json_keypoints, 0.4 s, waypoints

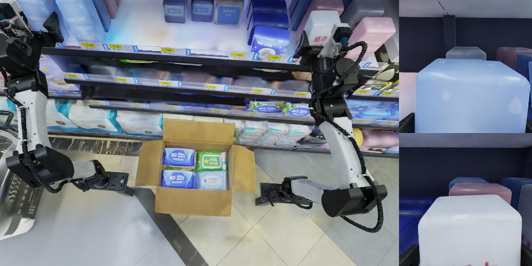R 407 -360 489, 99 0 17, 0 -100 1, 94. L 410 507 495, 98 0 17, -1 -100 1, 94. Camera -149 -21 966, 39 1 -92, 7 -100 2
{"right": {"points": [289.3, -359.9, 468.6, 407.4, -302.5, 488.6, 407.6, -416.5, 489.8]}, "left": {"points": [292.2, 507.3, 474.2, 410.0, 450.0, 495.8, 410.7, 564.0, 494.2]}}

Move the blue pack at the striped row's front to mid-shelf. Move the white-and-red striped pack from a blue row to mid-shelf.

{"right": {"points": [292.5, -360.1, 468.5, 410.4, -302.6, 489.4, 410.9, -416.6, 489.4]}, "left": {"points": [296.0, 508.4, 473.7, 414.0, 451.4, 495.4, 414.3, 565.4, 493.4]}}
